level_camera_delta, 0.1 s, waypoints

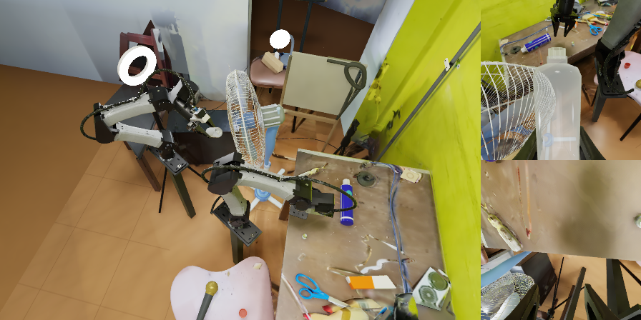R 234 1003 430, 20 92 34, -31 39 -87, 46. L -112 879 683, 75 45 -49, -62 20 -76, 37. Camera 1127, 0 85 53, 100 0 0

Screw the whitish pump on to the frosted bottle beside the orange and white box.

R507521461484518518499 L500500500499501500463
